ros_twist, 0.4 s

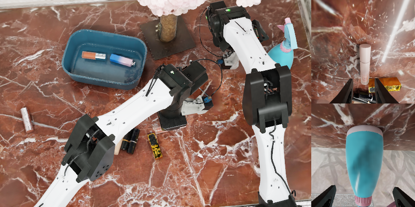R 456 -371 116, 4 -81 -58, 100 5 -1, 87. L 291 -70 51, -1 2 -100, -99 -16 0, 38. Camera -128 3 1149, 40 -3 -92, -9 -100 0

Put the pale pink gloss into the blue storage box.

right_twist: {linear: {x: 0.000, y: 0.000, z: 0.000}, angular: {x: 0.00, y: 0.00, z: 0.00}}
right_gripper: {position: 0.088}
left_twist: {linear: {x: -0.004, y: -0.015, z: -0.027}, angular: {x: 0.00, y: 0.00, z: 0.00}}
left_gripper: {position: 0.039}
